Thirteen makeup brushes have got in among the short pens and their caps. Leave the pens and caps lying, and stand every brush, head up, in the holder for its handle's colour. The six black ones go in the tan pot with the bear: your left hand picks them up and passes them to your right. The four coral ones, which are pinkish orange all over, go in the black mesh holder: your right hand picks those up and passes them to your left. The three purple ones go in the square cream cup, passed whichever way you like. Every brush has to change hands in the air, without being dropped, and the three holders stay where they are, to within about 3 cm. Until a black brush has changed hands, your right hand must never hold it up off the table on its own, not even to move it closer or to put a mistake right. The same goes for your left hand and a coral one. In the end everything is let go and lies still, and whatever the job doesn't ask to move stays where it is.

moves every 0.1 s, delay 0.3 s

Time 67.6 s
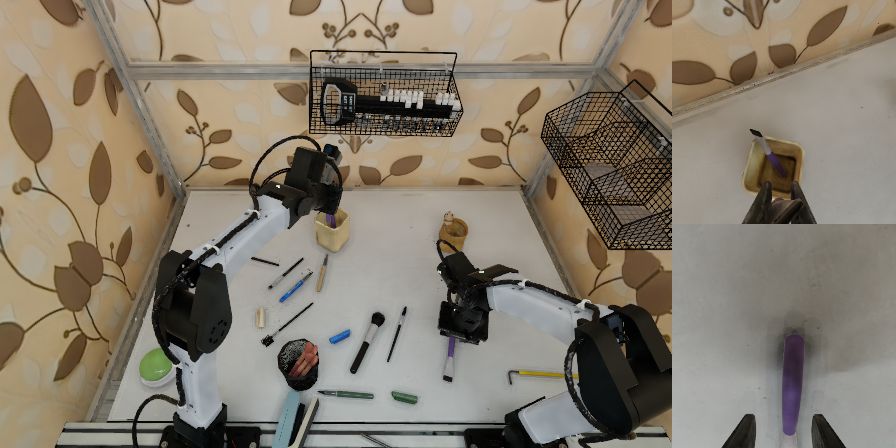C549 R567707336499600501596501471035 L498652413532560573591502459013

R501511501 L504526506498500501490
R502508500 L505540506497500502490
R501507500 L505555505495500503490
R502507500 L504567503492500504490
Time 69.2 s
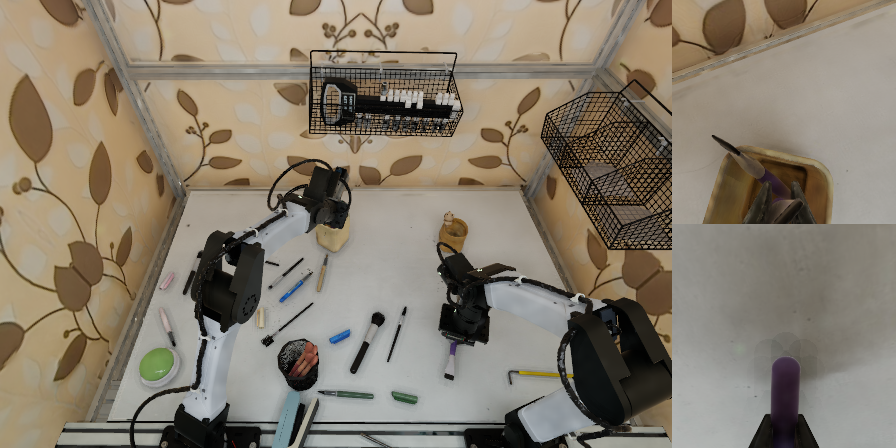C549 R564700339494600502594506465013 L499680420527570566591503460015

R446473542489534539490 L499491492499501500500
R444469545488533542490 L498477486498502500500
R445464547485530543490 L505455481502510495500
R447460549484528544490 L512432478508517491500
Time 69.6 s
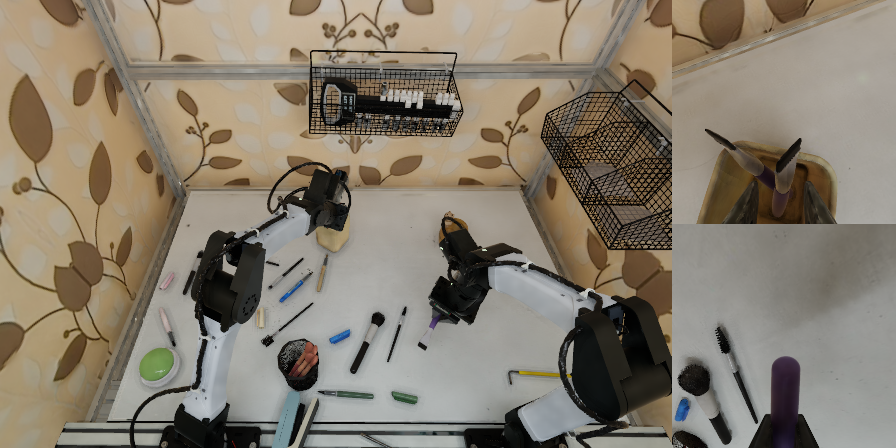C549 R553692349469595505575528440013 L499683419526571566592503460030

R449458549481524544490 L520419467515531485520
R451456547480520544490 L527418457520541482520
R454456545480514543490 L521437444524549482511
R457456543481509541490 L517453436527553483500
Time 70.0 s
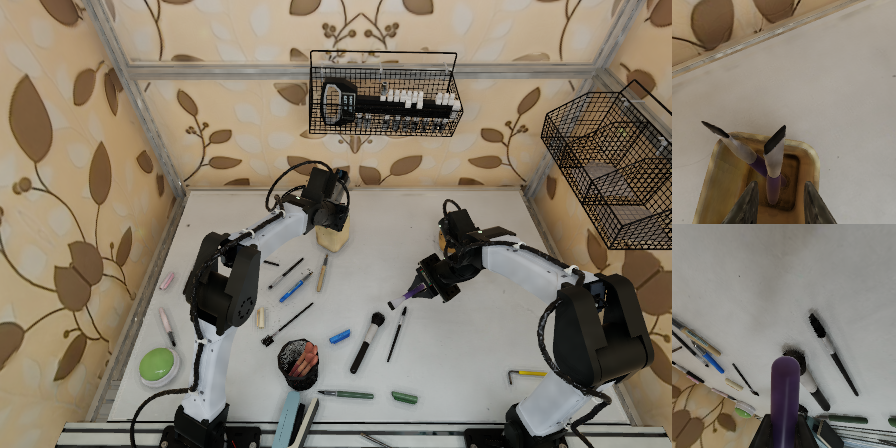C549 R539685361439579506541538417013 L501674414537568564586501450039

R460461538483504536490 L513463428531553483500
R463466532486500532490 L512461425535552481500
R469473524489497525490 L513458432533545481500
R474478519492496521490 L514456441531538483500
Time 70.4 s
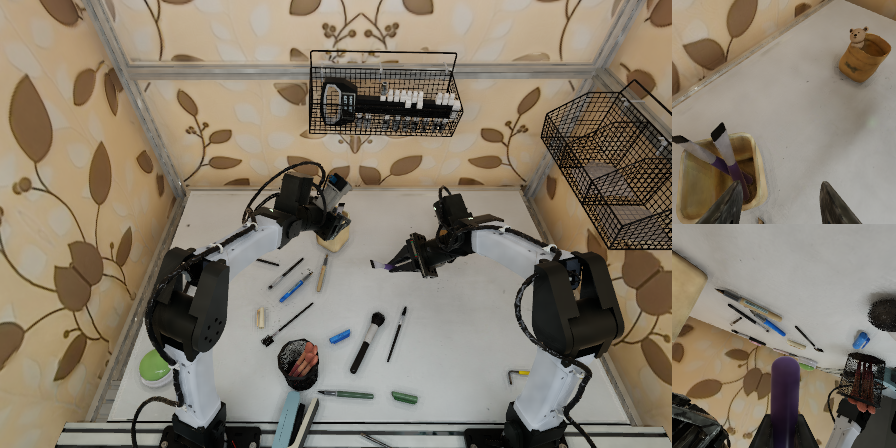C549 R527677374416555503517531406013 L503667396570551549558499418050

R480483513495496515490 L513461458524527487500
R485487509497496512490 L510470470516519490500
R490488506499497509490 L507475480510513493500
R493488506501497508490 L505479485507509495500
